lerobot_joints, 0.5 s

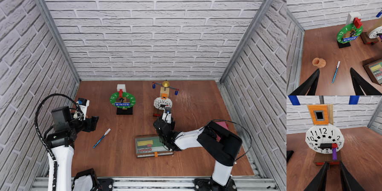R joints 50 107 43 34 54 26, 368 -83 102, 94 -14 -30, -14 -99 -1, 30. L joints 18 49 50 -43 23 18, 272 319 239, 76 -17 -63, -21 -98 2, 73. Camera -108 50 896, 62 0 -79, 0 -100 0
{"right_j1.pos": 50.0, "right_j2.pos": 106.6, "right_j3.pos": 42.6, "right_j4.pos": 34.2, "right_j5.pos": 53.8, "right_j6.pos": 25.6, "right_grip.pos": 32, "left_j1.pos": 17.7, "left_j2.pos": 49.4, "left_j3.pos": 50.3, "left_j4.pos": -43.3, "left_j5.pos": 23.1, "left_j6.pos": 18.5, "left_grip.pos": 77}

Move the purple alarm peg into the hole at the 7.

{"right_j1.pos": 46.0, "right_j2.pos": 110.1, "right_j3.pos": 43.8, "right_j4.pos": 39.8, "right_j5.pos": 50.2, "right_j6.pos": 21.5, "right_grip.pos": 32, "left_j1.pos": 17.7, "left_j2.pos": 49.4, "left_j3.pos": 50.3, "left_j4.pos": -43.3, "left_j5.pos": 23.1, "left_j6.pos": 18.5, "left_grip.pos": 77}
